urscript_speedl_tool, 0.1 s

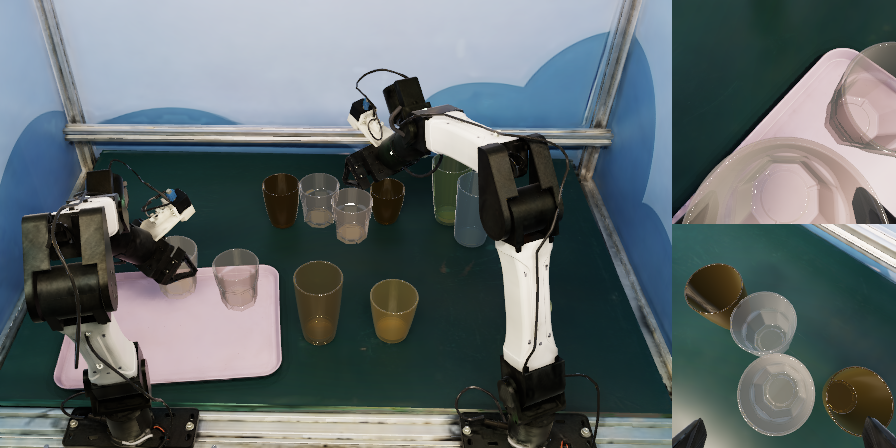R 60 789 1091, -45 74 50, 75 2 66, 97. L -287 863 918, 45 77 46, 72 0 -69, 82. Camera 963, 0 65 76, 100 0 0

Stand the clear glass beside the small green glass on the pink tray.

speedl(in_tool([0.172, -0.009, 0.147, 0.17, 0.17, -0.28]), a=5) # right
rq_move(0) # right
speedl(in_tool([-0.023, 0.006, 0.021, -0.04, -0.01, 0.00]), a=5) # left
rq_move(59) # left
